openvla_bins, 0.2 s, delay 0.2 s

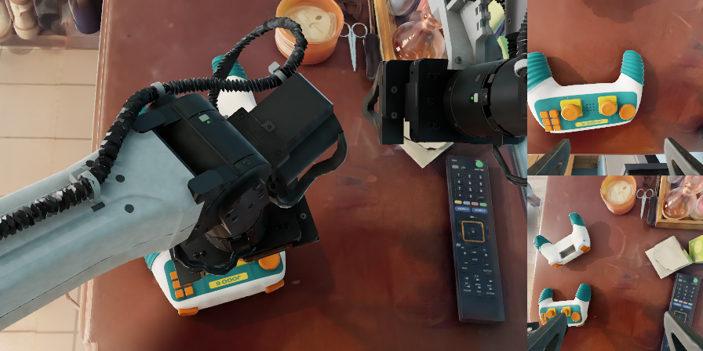R 141 -64 586, -31 -5 95, 95 -3 31, 89. L -17 67 628, 8 31 95, 95 -31 2, 84. Camera 703, 7 -44 -89

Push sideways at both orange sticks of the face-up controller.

128 128 128 128 127 128 243 127 128 128 128 128 127 228
